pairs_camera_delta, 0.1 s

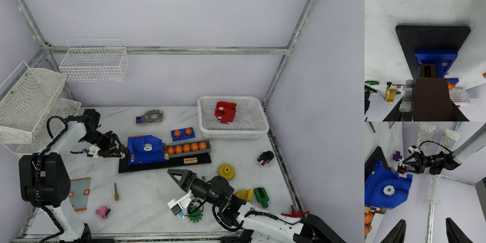R -37 191 723, -87 -37 32, -13 -45 -88, 52. L -283 132 891, 51 50 70, -14 -76 64, 49. Camera 891, 1 -65 -76

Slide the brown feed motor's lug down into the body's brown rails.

R: position x=+0 y=+0 z=+0 grip=+1 | L: position x=+3 y=+5 z=+7 rotation rx=-0.4 ry=-0.1 rz=-0.2 grip=-44
